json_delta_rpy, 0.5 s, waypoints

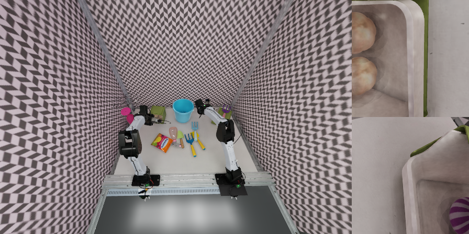R 551 -250 140, 50 -64 -58, -51 -76 40, 93. L 468 300 122, 53 -16 -83, -82 16 -55, 43. Camera -122 75 875, 64 0 -77, -1 -100 -2

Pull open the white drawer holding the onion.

{"right": {"position": {"x": 63.9, "y": -21.2, "z": -27.8}, "rotation": {"roll": 3.4, "pitch": -6.1, "yaw": 0.7}}, "left": {"position": {"x": 16.2, "y": -3.0, "z": -32.4}, "rotation": {"roll": 0.8, "pitch": -0.5, "yaw": 1.8}, "grip": 0.45}}
